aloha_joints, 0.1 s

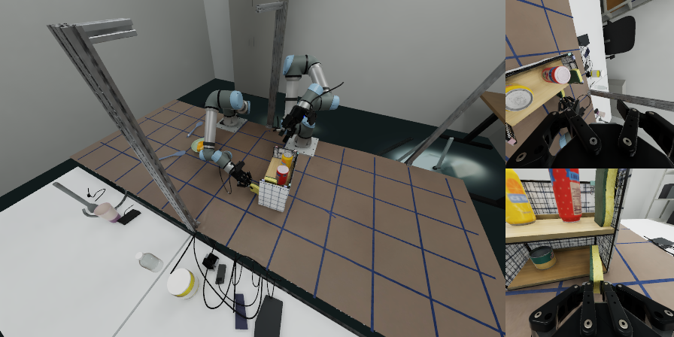R joints 108 -35 79 -169 -37 -51, 648 211 75, 7 87 -48, 100 -7 0, 14. L joints -64 -68 -123 -31 56 -63, 545 329 432, 80 -18 -57, 55 -18 82, 80. Camera 1221 500 955, -60 -30 -74, -45 89 1
[-1.124, -1.191, -2.149, -0.548, 0.975, -1.094, 0.91, 1.890, -0.609, 1.386, -2.953, -0.640, -0.896, 0.16]

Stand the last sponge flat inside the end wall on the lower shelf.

[-1.124, -1.191, -2.149, -0.548, 0.975, -1.094, 0.91, 1.918, -0.569, 1.322, -2.965, -0.655, -0.854, 0.00]
